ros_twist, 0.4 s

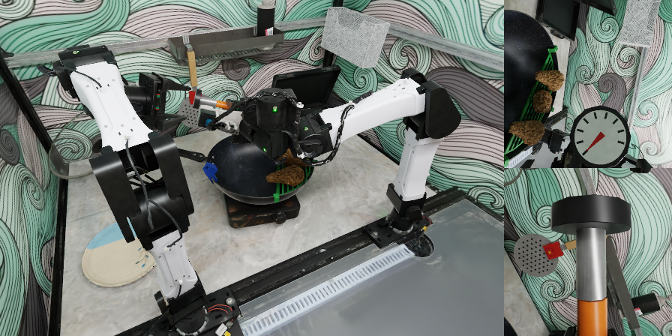R 278 88 349, 99 14 0, 5 -33 94, 17. L 293 192 375, 29 -89 -36, 15 -33 93, 61. Camera -291 292 665, 70 -32 -64, -42 -91 -1

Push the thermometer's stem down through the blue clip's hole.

right_twist: {linear: {x: 0.000, y: -0.001, z: 0.000}, angular: {x: 0.00, y: 0.00, z: 0.00}}
right_gripper: {position: 0.014}
left_twist: {linear: {x: 0.002, y: -0.001, z: 0.000}, angular: {x: 0.01, y: 0.01, z: 0.01}}
left_gripper: {position: 0.061}
